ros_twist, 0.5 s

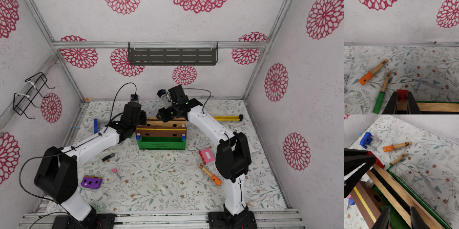R 438 4 209, 38 60 -70, 66 -71 -25, 30. L 461 117 205, 86 -4 -51, -4 -100 2, 15. Camera -117 -51 881, 64 0 -77, -1 -100 -1

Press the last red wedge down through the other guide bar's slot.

right_twist: {linear: {x: 0.000, y: 0.000, z: 0.000}, angular: {x: 0.00, y: 0.00, z: 0.00}}
right_gripper: {position: 0.030}
left_twist: {linear: {x: -0.001, y: 0.000, z: -0.023}, angular: {x: -0.01, y: 0.01, z: -0.02}}
left_gripper: {position: 0.000}
